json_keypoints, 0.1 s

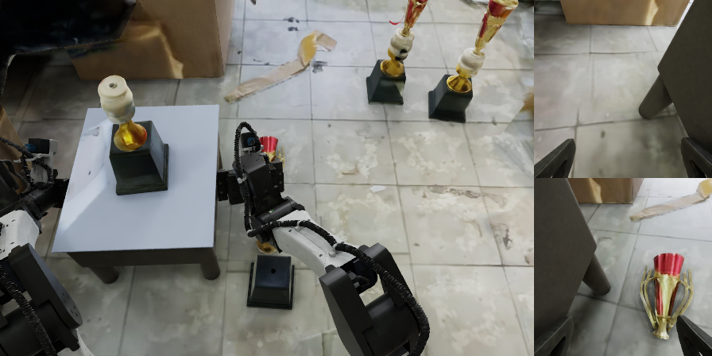R 504 54 121, 81 26 -53, 24 -97 -9, 94. L 494 431 116, 83 -21 -52, -16 -98 14, 94. Camera -5 4 910, 53 0 -85, 0 -100 0
{"right": {"points": [407.0, 23.6, 184.3, 490.5, 109.2, 126.6, 518.1, -0.8, 115.8]}, "left": {"points": [394.2, 455.9, 178.7, 484.7, 375.4, 124.3, 502.8, 486.7, 108.7]}}

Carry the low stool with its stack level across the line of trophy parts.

{"right": {"points": [401.1, 43.9, 190.3, 480.8, 136.6, 138.3, 514.4, 28.8, 122.5]}, "left": {"points": [397.1, 433.0, 187.1, 483.1, 345.3, 136.5, 508.6, 454.9, 118.2]}}
